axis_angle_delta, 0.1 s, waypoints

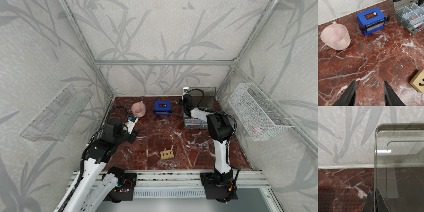R 610 -160 124, 95 -2 -32, -2 -100 0, 2. L 238 201 224, 66 -39 -64, -51 -86 -1, 40. Camera -45 55 798, 63 1 -77, 0 -100 -1

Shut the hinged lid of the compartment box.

right position: -2.2 0.0 2.0; rotation: -0.01 -1.00 -0.04 16.4; gripper: 0.1
left position: 0.0 0.0 0.0; rotation: 0.81 0.34 0.49 0.4; gripper: 4.0
